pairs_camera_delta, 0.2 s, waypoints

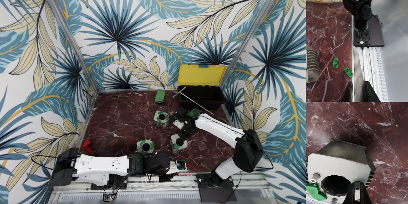R 195 223 810, -1 62 78, 85 -41 34, 7. L 114 348 638, 76 40 51, 1 77 -63, 17. Camera 880, 1 -62 -78

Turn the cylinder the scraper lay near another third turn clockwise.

R: position x=+6 y=+4 z=-3 rotation rx=-0.6 ry=+2.4 rz=+2.9 grip=+13 | L: position x=-8 y=-43 z=+42 rotation rx=+0.0 ry=-5.4 rz=-3.8 grip=-17
